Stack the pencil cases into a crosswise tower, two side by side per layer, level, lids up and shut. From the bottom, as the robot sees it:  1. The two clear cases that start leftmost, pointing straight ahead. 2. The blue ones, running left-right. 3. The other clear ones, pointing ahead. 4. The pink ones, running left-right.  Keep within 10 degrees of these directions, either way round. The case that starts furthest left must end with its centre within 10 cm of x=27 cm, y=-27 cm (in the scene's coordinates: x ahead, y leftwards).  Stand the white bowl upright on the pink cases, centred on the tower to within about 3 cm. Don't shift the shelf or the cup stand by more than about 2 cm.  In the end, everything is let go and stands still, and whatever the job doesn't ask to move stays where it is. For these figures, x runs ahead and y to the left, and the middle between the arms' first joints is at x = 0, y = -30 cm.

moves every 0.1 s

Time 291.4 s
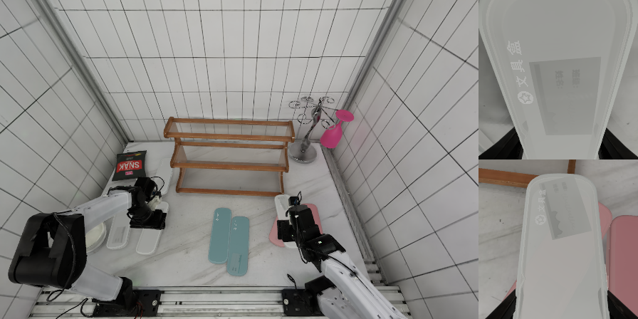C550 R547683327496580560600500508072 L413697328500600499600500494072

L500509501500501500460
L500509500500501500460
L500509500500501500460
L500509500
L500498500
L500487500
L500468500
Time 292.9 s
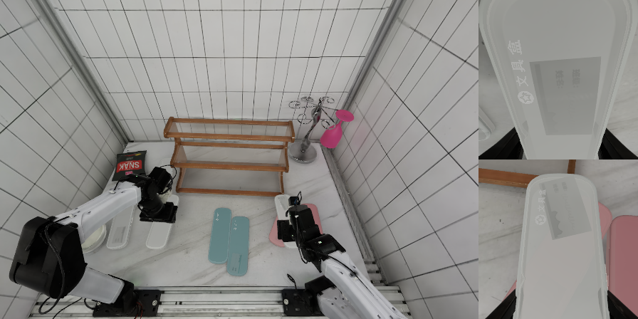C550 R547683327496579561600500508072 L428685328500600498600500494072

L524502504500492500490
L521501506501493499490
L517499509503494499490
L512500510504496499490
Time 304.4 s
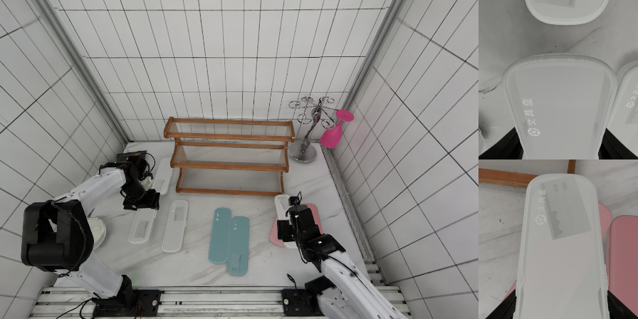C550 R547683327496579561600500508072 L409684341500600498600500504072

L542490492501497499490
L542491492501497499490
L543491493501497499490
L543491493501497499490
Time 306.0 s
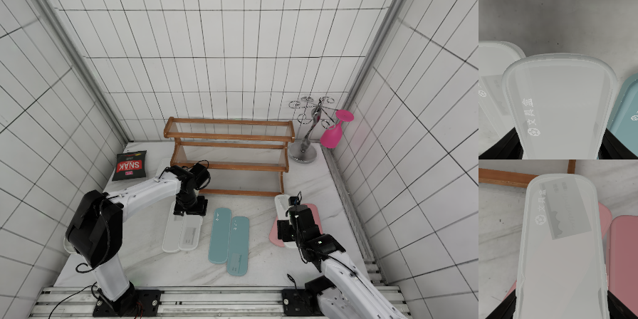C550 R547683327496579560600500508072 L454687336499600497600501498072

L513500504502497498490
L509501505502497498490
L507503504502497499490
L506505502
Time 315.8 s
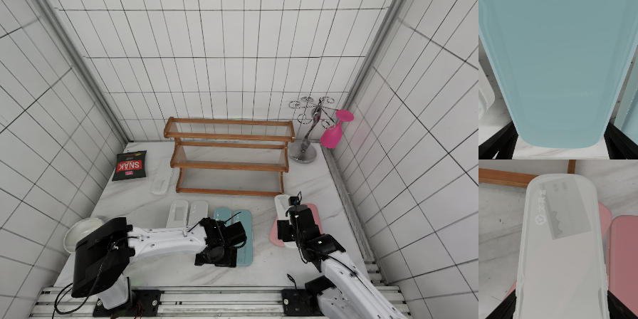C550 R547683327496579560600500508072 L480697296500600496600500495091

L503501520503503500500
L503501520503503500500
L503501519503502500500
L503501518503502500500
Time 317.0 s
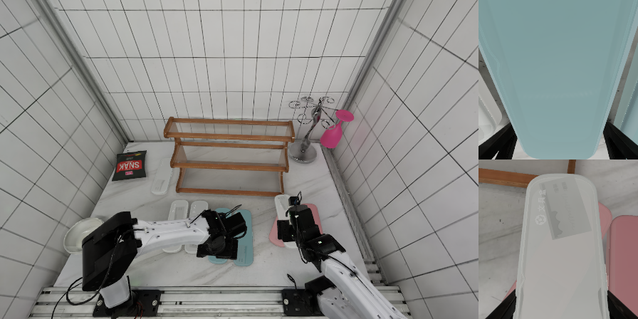C550 R547683327496579560600500508072 L481697302500600496600500493091

L502501509
L502501509
L502501509
L502501509
L502501508
L501501506
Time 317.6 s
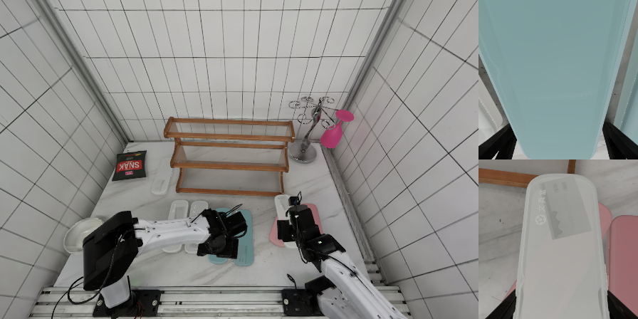C550 R547683327496579560600500508072 L481697303500600498600500492091

L501501504
L500501503
L500501502
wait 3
L500505501
L500508501
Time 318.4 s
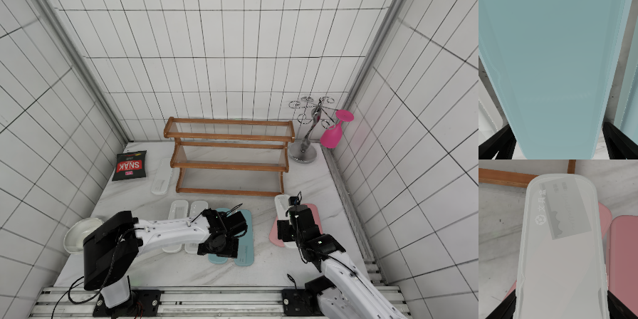C550 R547683327496579560600500508072 L481697304500600499600500491091

L500508501500499500460
L499508500499499501460
L498508498499499501460
L498508497498500501460
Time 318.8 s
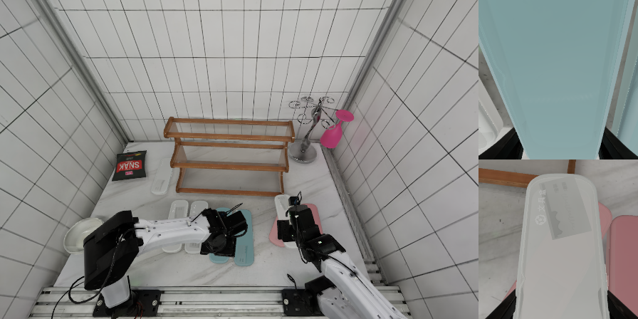C550 R547683327496579560600500508072 L482697305500600500600500492073

L498508497498500501460
L498497497
L498486497
L499468498
L499451497
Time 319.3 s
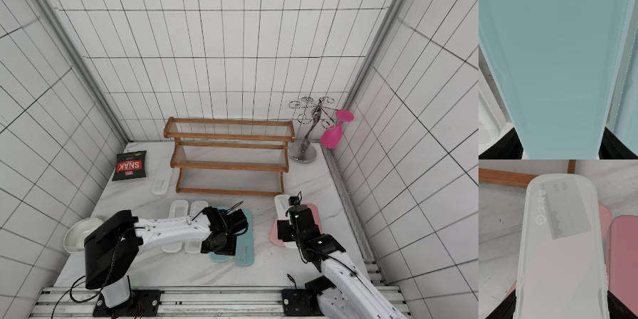C550 R547683327496579560600500508072 L482695306500600499600500492073

L495453498499503500490
L488463497499505500490
L476472500498511501490
L473475504498516501490
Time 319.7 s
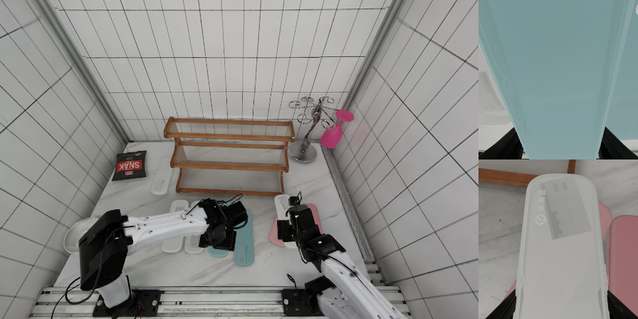C550 R547683327496579560600500508072 L480688308499600499599501487073

L469476509499522500490
L468477509499526499490
L466480509499529499490
L466481509499531499490
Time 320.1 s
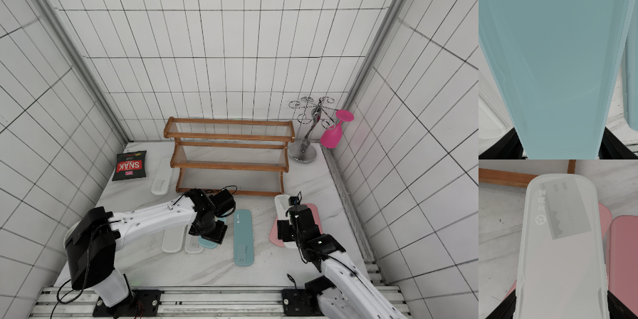C550 R547683327496579560600500508072 L471685315499600499594501467073

L467482509499532499490
L468482508499532499490
L469483508499532499490
L469484508499532498490
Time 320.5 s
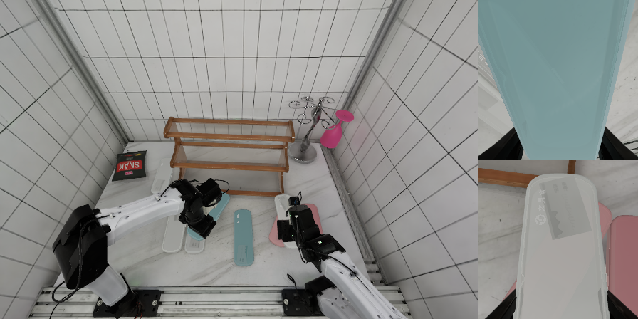C550 R547683327496579560600500508072 L461683322498600499582501443073

L470484508499532498490
L470484508499533498490
L472485508499533498490
L472485508499533498490
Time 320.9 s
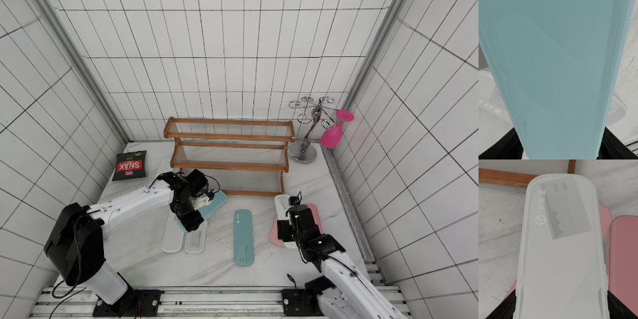C550 R547683327496579560600500508072 L451682328497600499564501423073

L473485508499533497490
L474484509499533497490
L476484510499533496490
L477484511500533496490
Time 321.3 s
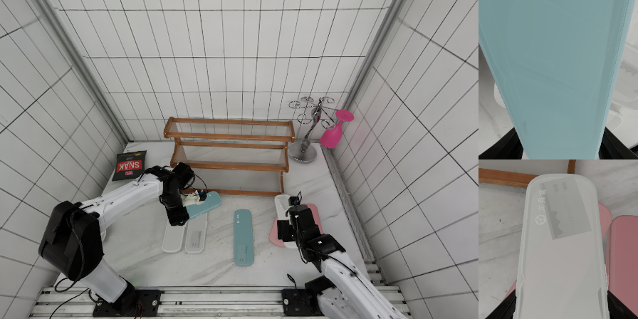C550 R547683327496579560600500508072 L440682334496600498541500409073

L479485513500532496490
L481487513500531496490
L489489507499525496490
L492494504499522496490
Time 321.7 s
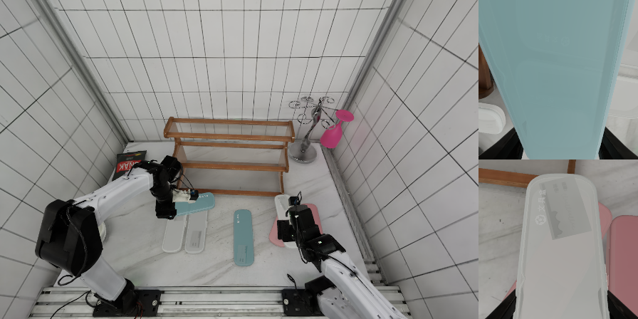C550 R547683327496579560600500508072 L432681339496600500517501402073

L495497502499519496490
L496499503499517496490
L499498503500512496490
L504500501500508496490
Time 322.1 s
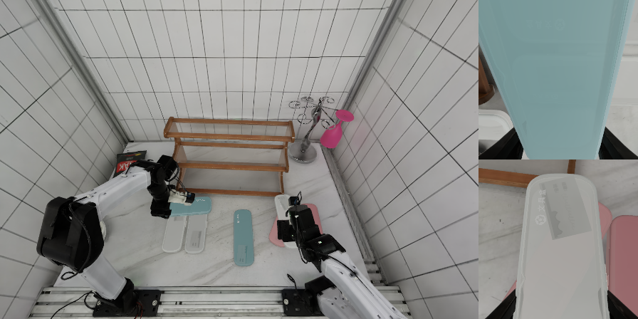C550 R547683327496579560600500508072 L428683341495600499504499400073

L507500499500505496490
L508502497500503496490
L507504495500502496490
L507505494499502496490
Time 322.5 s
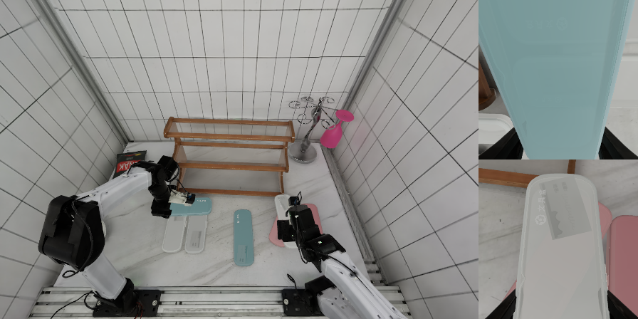C550 R547683327496579560600500508072 L428685342496600500501500400073

L507505494499501496490
L508502495499501496490
L507499494499501496490
L507497494499501496490
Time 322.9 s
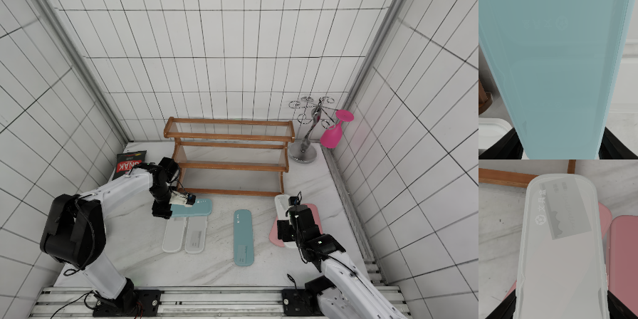C550 R547683327496579560600500508072 L428686342496600500501500400073

L507496493499501496490
L507496493499501496490
L507496493499501496490
L507496492499501496490
L507496492499500496490
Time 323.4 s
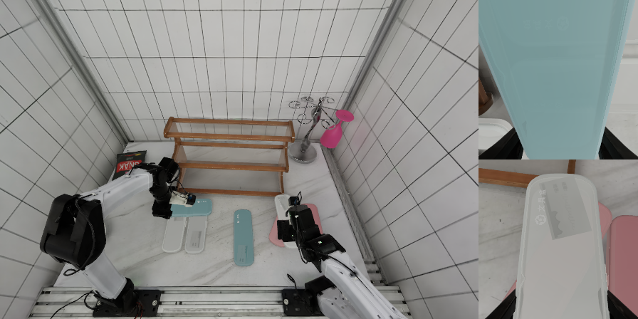C550 R547683327496579560600500508072 L428687342496600500500500400073

L507496492499500496490
L507495493499500496490
L507494493499500496490
L507494493499500496490
L507494493499500496490
L507494493499500496490
L508497492499500496490
L509499491499500496490
L509504491499500496490
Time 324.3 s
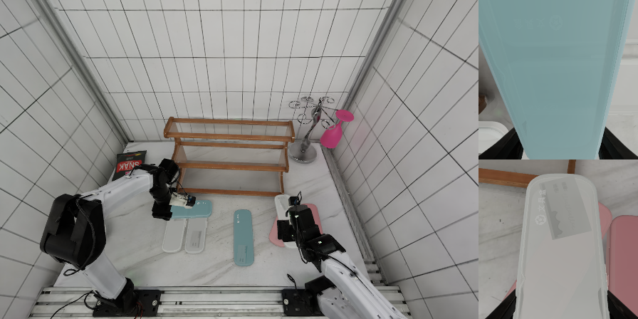C550 R547683327496579560600500508072 L428688341496600498500498400073

L510508494500500496490
L510509497501500496490
L510509499502500496490
L509508500501500496490
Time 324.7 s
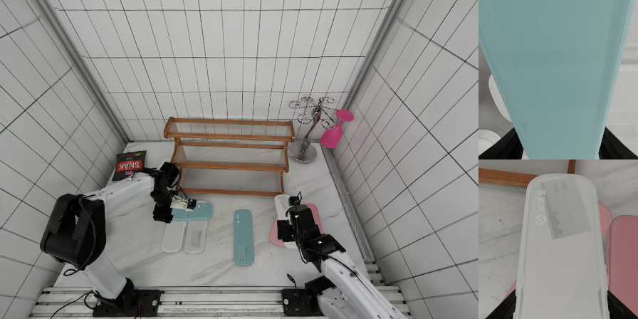C550 R547683327496579560600500508072 L429691340497600499500499400073

L508507499501499497490
L507507498
L506507497
L505506496499500499515
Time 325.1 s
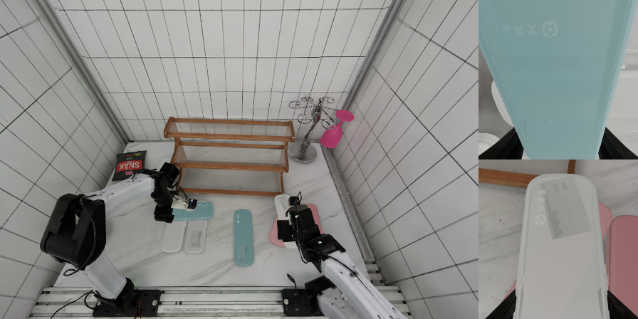C550 R547683327496579560600500508072 L429692340498600500500500400073

L505506496499500499515
L505506496499500499514
L504507492497500499500
L504507491496500499500
L504507491496500499500
L504497491496500499500
L504487491496500499500
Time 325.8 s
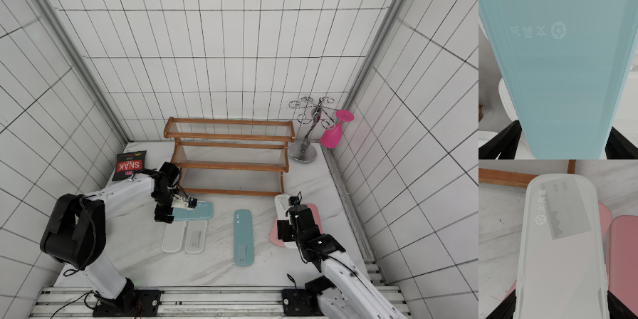C550 R547683327496579560600500508072 L429692341498600502500502400087

L504473491496500499500
L505459494
L510462494499497498500
L514470490499494498500
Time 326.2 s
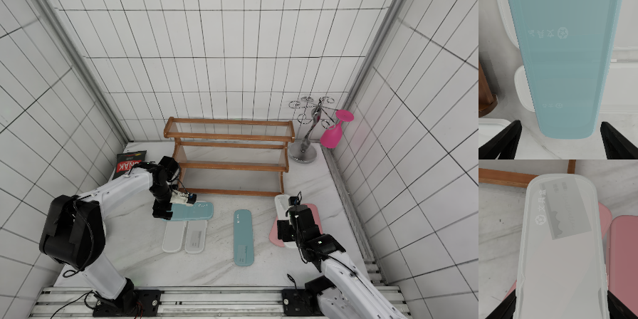C550 R547683327496579560600500508072 L430684342498600500501500400087

L523480483498488498500
L530483483499482498500
L538483485500476498505
L542483486501471497505
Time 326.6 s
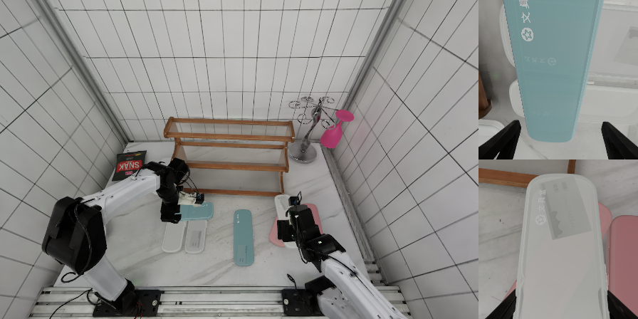C550 R547683327496579560600500508072 L439682338497600499514499401090

L544484486501468497500
L544487485500466497500
L544490485499465498500
L544493485498465498500
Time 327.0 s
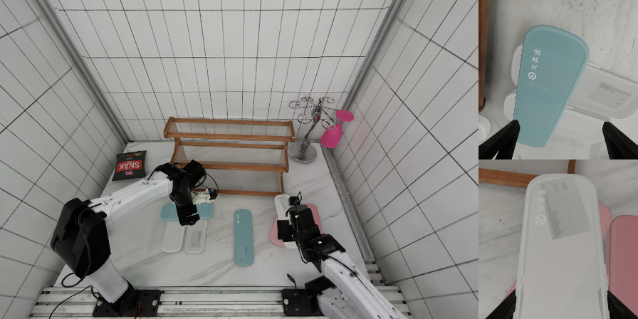C550 R547683327496579560600500508072 L453679334498600501540502408091

L543495484498465499500
L542495483498465499500
L542495484498465499500
L542495485498465499500
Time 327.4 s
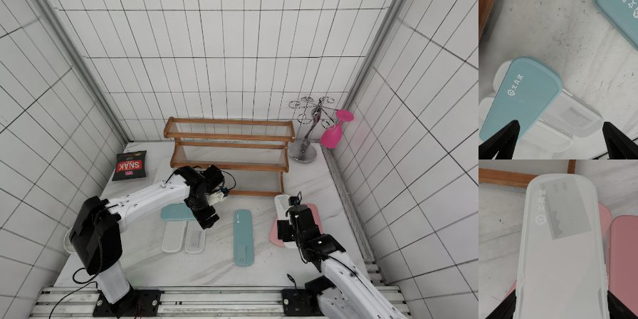C550 R547683327496579560600500508072 L467679330499600500565501424091

L541496485498465499500
L541496484498465499500
L541496483498465499500
L541497483498465500500
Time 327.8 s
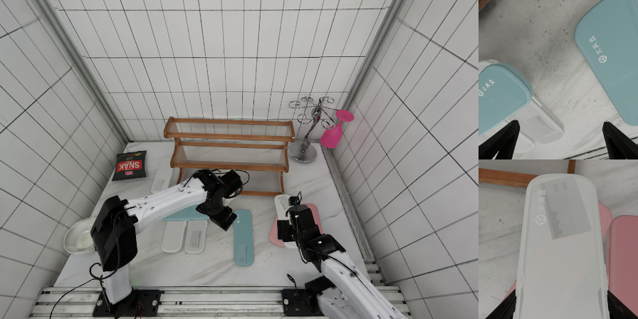C550 R547683327496579560600500508072 L481679327500600500584500446091

L540498483498466500500
L539499483498466500500
L538499483498466501500
L536499484498467501500
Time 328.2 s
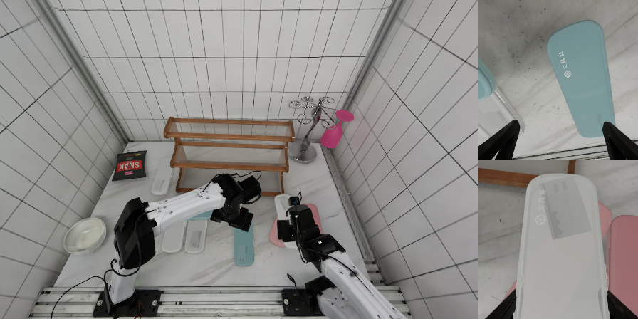C550 R547683327496579560600500508072 L495679323501600500596499473091

L525499486498474501500
L518502487498478502500
L514504488498480502500
L515505490498483502500
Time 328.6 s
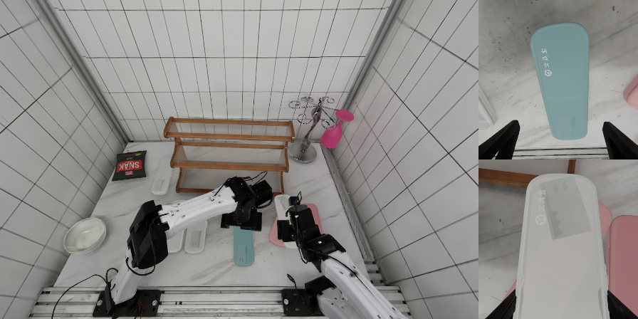C550 R547683327496579560600500508072 L503680321501600500600499493091

L512505490498486502500
L507506492499491502500
L502507493499494501500
L500507495499496501500
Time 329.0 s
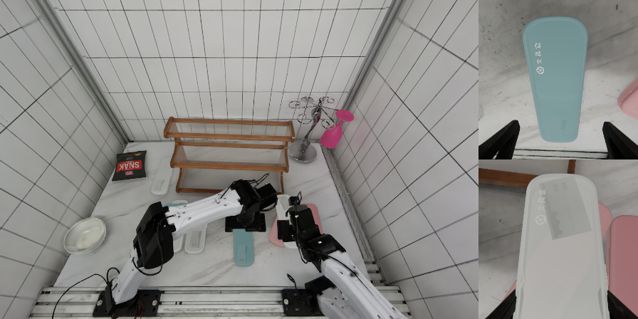C550 R547683327496579560600500508072 L505682319500600499600500501091

L500510495
L500510496
L501511496
L501509496
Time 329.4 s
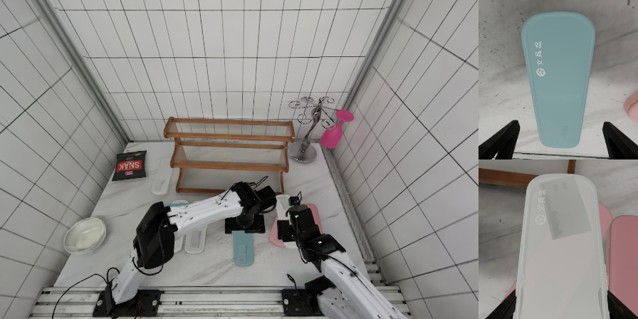C550 R547683327496579560600500508072 L505685319500600499600500502091

L502505497
L501503496
L501503496
L500503496
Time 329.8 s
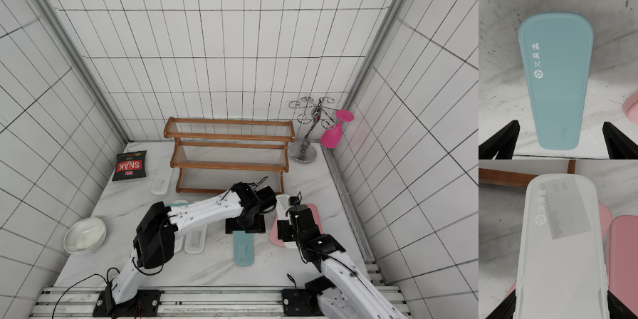C550 R547683327496579560600500508072 L505686319501600499600499502091

L500503495
L499503495
L499503495
L499502495
L500501496
L500501496
L500501496
L500501496
L500501496
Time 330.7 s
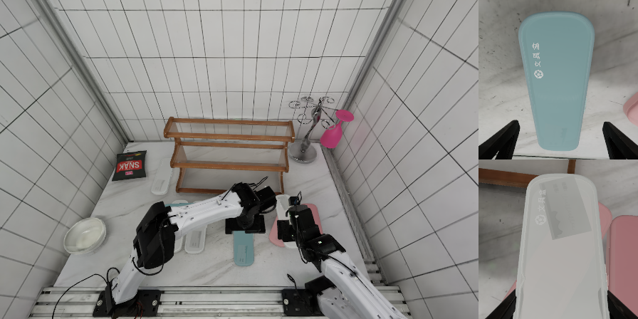C550 R547683327496579560600500508072 L505686319500600499600500502091

L499504494499500501500
L498507493499502501500
L497514493
L497518495500503500500
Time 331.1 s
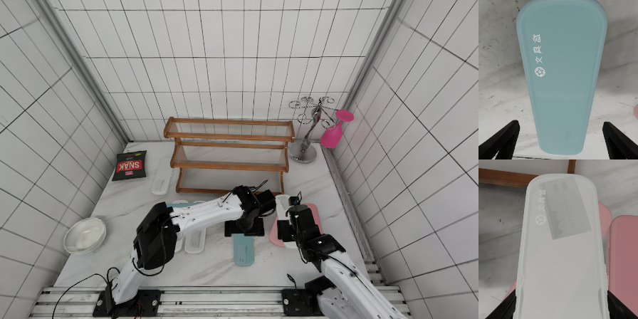C550 R547683327496579560600500508072 L503690317498600498600502502091

L500519498501503498500
L503519500501503497500
L506515501502502496500
L507513502502502496500
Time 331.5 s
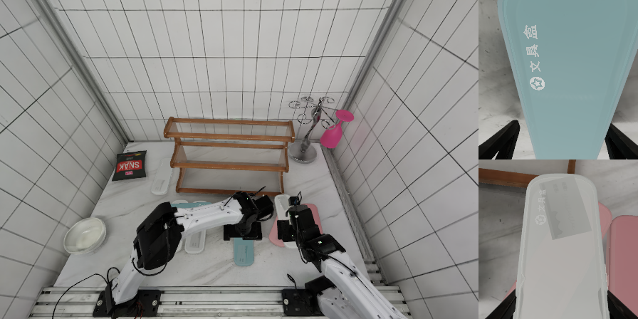C550 R547683327496579560600500508072 L502696317498600497600502502091

L506511501501502497500
L505510501501502498500
L503510500
L501512499
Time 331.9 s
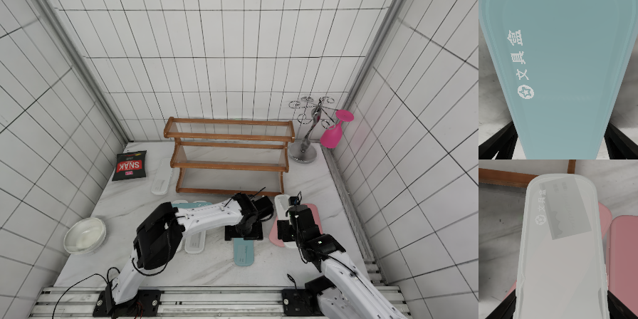C550 R547683327496579560600500508072 L504697317500600499600500502091

L500514499
L500517499
L499517498500502501460
L499517498499502501460
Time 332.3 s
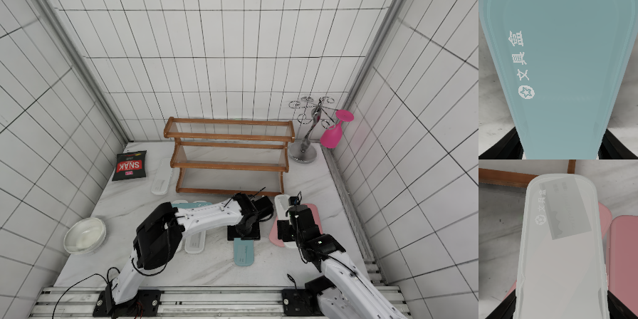C550 R547683327496579560600500508072 L504697317500600499600500502072

L499516498499502501460
L500516498499502501460
L499516498499502501460
L499516498
L499505498
L499494498
L499472498
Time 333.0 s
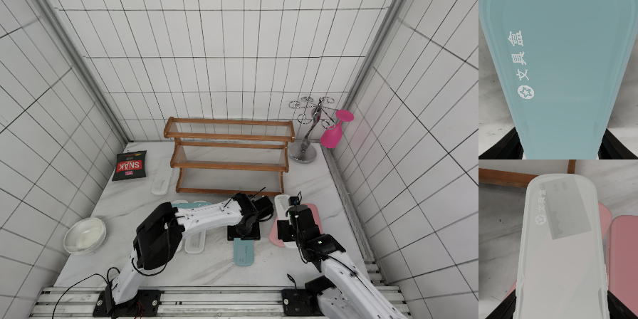C550 R547683327496579560600500508072 L504697317500600499600500502072

L500450498
L497451499500505500490
L490463497500508501490
L476476494499514503490
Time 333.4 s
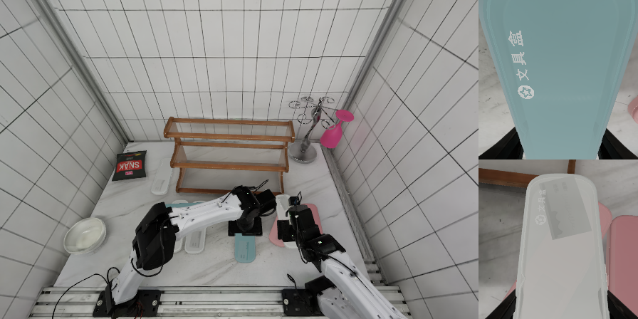C550 R547683327496579560600500508072 L504688318500600499600500498072

L471477497499519501490
L467474498500524499490
L466472503501527498490
L466474504501529497490
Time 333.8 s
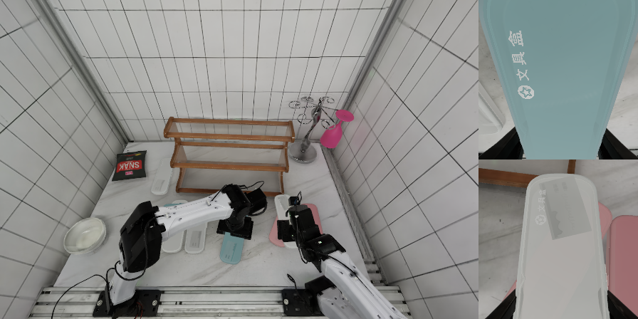C550 R547683327496579560600500508072 L494684316497600497598502478072

L467477504501531497490
L467480503501532497490
L469480504502532496490
L470481505502533496490
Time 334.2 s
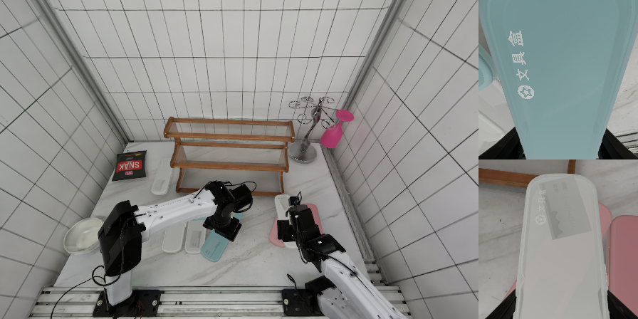C550 R547683327496579560600500508072 L483681316496600496588502453072

L471481505503533495490
L471483506503533495490
L469484505503533496490
L470486506503533496490
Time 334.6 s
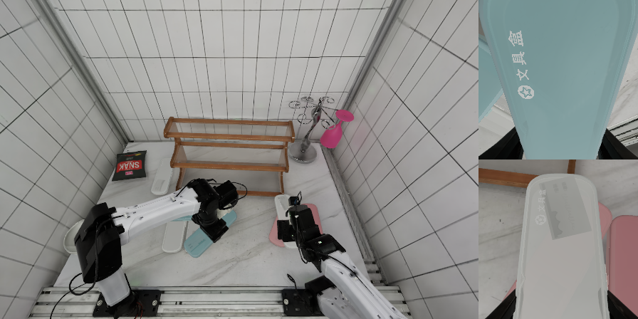C550 R547683327496579560600500508072 L472679317496600496571499430072

L470489505503533496490
L470491505503533496490
L470492506503533496490
L470492506503533496490
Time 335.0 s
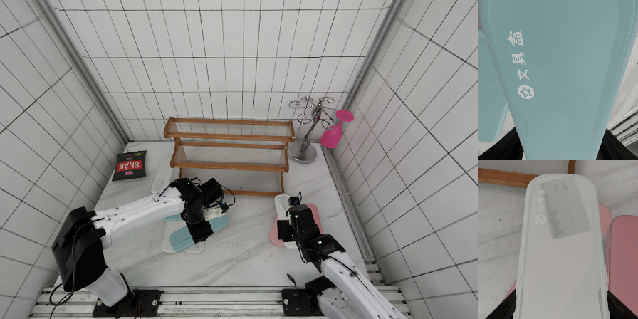C550 R547683327496579560600500508072 L462679317497600495549498413072

L470493506503533496490
L470494505503534496490
L471495505503533496490
L481494505504526497490
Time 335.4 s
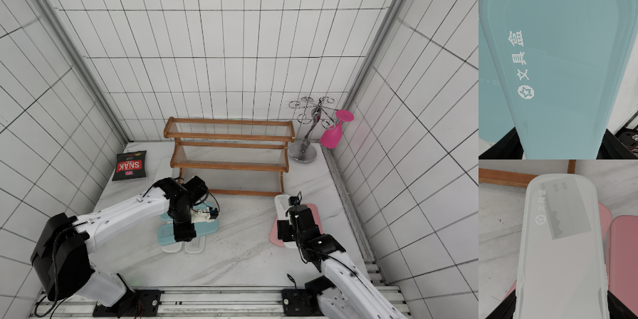C550 R547683327496579560600500508072 L451679318497600496524496403072

L485498505504523497490
L488501504504520497490
L485503504503518497490
L490499505504514497490
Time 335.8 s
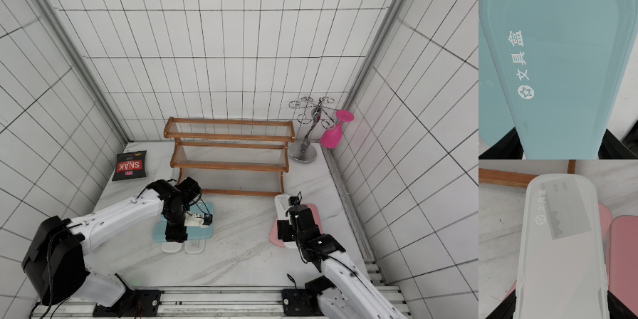C550 R547683327496579560600500508072 L446682318496600495507496400072

L497499506504510496490
L501501505504506496490
L501503504504504497490
L501503503503503497490
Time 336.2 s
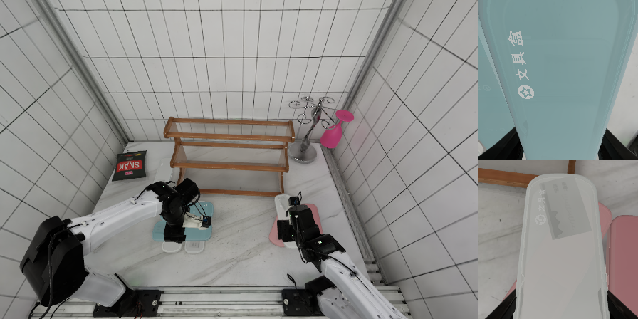C550 R547683327496579560600500508072 L446684318497600496502496400072

L501503504503502497490
L501504504503502497490
L501503504503502497490
L501500503503501498490
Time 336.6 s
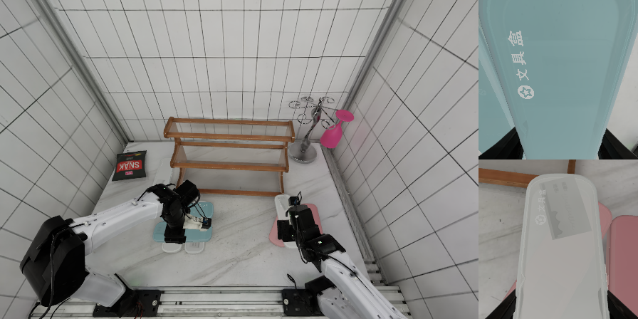C550 R547683327496579560600500508072 L446686318497600497501497400072

L501498504503501498490
L501497504502501498490
L500497503
L500497502
L500497502
L500497502
L500497502
L500497502
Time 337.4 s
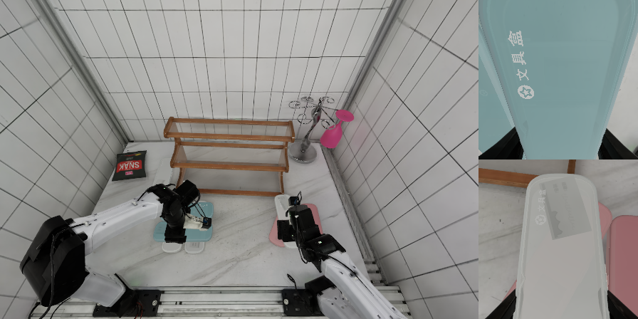C550 R547683327496579560600500508072 L446686318498600498501498400072

L500497502
L500497502
L501497501
L501497500
